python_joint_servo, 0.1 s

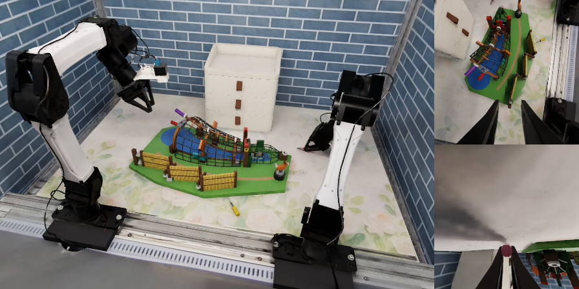R joints -12 126 89 -47 -32 99, 434 -309 26, 18 50 -85, -94 35 1, 12. L joints -7 83 86 -84 29 72, 251 196 249, 7 -49 -87, -99 -16 1, 36. Camera -467 -153 704, 77 15 -62, 20 -98 0
right.servo_j([-0.203, 2.204, 1.545, -0.826, -0.553, 1.731])
right.gripper.move(0.012)
left.servo_j([-0.128, 1.455, 1.504, -1.472, 0.500, 1.255])
left.gripper.move(0.036)

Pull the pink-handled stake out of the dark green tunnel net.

right.servo_j([-0.204, 2.200, 1.539, -0.820, -0.549, 1.729])
right.gripper.move(0.023)
left.gripper.move(0.037)
